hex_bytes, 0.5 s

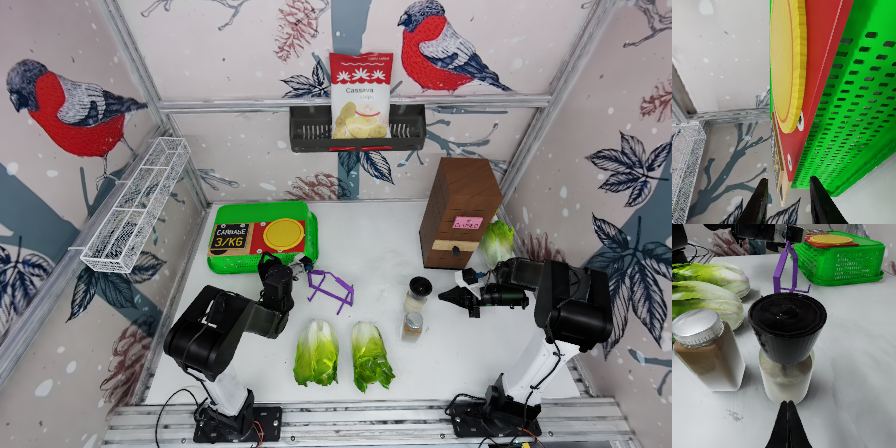R 294 797 419, -93 34 15, 16 1 99, 0. L -213 766 530, -38 20 90, 9 98 -18, 28. Camera 884, -1 75 66, 100 1 0

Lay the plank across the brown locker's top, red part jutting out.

800800800800800800FFF7A382F92C7EC87082DB18
